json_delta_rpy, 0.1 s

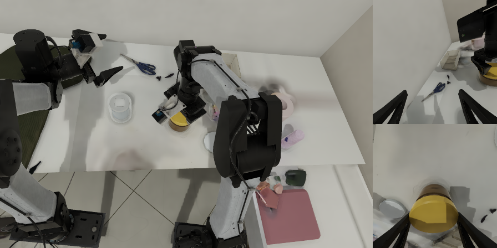R 362 -70 72, -2 -1 -100, 69 72 -2, 81. L 435 160 198, 68 -73 -9, -70 -61 -38, 93. Camera -5 -5 699, 46 -12 -88, 10 -98 18

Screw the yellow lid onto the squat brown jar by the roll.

{"right": {"position": {"x": 0.0, "y": 0.4, "z": 2.0}, "rotation": {"roll": 0.0, "pitch": -0.2, "yaw": 0.0}, "grip": 0.44}, "left": {"grip": 1.00}}
